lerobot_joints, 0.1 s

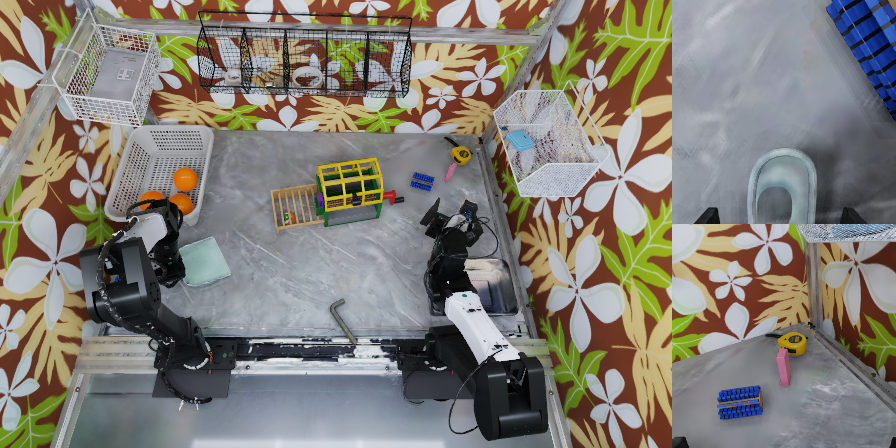R joints 6 52 17 26 28 11, 321 -345 203, 92 -37 -13, -38 -91 -13, 92. L joints 15 92 50 -54 -20 -108, 205 419 34, -19 31 -93, 86 50 -1, 57. Camera -161 -26 981, 49 -2 -87, 0 -100 2
{"right_j1.pos": 6.3, "right_j2.pos": 52.0, "right_j3.pos": 17.5, "right_j4.pos": 26.1, "right_j5.pos": 28.2, "right_j6.pos": 11.4, "right_grip.pos": 100, "left_j1.pos": 15.2, "left_j2.pos": 92.1, "left_j3.pos": 50.1, "left_j4.pos": -54.2, "left_j5.pos": -20.0, "left_j6.pos": -108.1, "left_grip.pos": 62}

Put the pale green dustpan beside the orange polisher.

{"right_j1.pos": 6.3, "right_j2.pos": 52.0, "right_j3.pos": 17.5, "right_j4.pos": 26.1, "right_j5.pos": 28.2, "right_j6.pos": 11.4, "right_grip.pos": 100, "left_j1.pos": 15.2, "left_j2.pos": 92.1, "left_j3.pos": 50.1, "left_j4.pos": -54.2, "left_j5.pos": -20.0, "left_j6.pos": -108.0, "left_grip.pos": 61}
